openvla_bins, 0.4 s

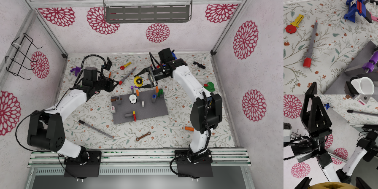R -16 -67 758, -92 31 24, 34 93 9, 56. L -161 -76 882, 58 -23 79, 80 35 -49, 38. Camera 905, -2 -44 -90

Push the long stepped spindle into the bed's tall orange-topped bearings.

128 128 128 128 128 128 41 116 128 162 129 116 146 107
